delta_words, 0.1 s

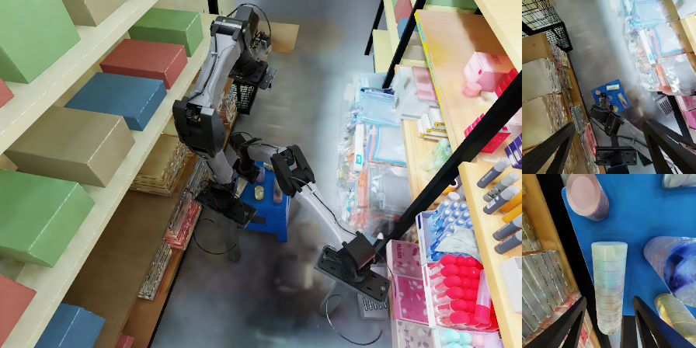R -73 995 745, -16 97 17, 91 22 -37, 65. L -13 537 781, 27 87 42, 86 -2 -52, 92. Camera 1321, 0 79 61, 100 0 0

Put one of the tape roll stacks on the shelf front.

R right 3 down 13 away 1 tipnear 1 cw 1 tipright 1 close 1
